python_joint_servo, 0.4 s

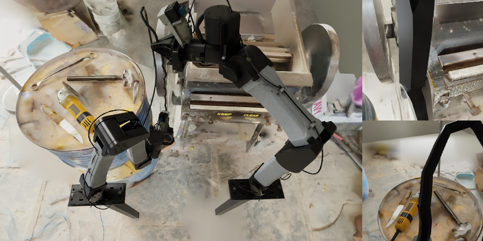R joints 42 91 110 -32 -25 -5, 289 51 475, 36 91 -20, 93 -37 -1, 5. L joints -56 122 26 80 -35 -9, 306 37 40, 92 -32 -23, -33 -94 -2, 5. Camera -157 6 880, 48 -3 -88, -4 -100 2
right.servo_j([0.740, 1.585, 1.920, -0.559, -0.440, -0.087])
right.gripper.move(0.005)
left.servo_j([-0.970, 2.133, 0.456, 1.401, -0.616, -0.149])
left.gripper.move(0.005)

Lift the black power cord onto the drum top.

right.servo_j([0.690, 1.602, 1.920, -0.539, -0.450, -0.083])
right.gripper.move(0.000)
left.servo_j([-0.975, 1.892, 0.454, 1.156, -0.630, -0.148])
left.gripper.move(0.000)
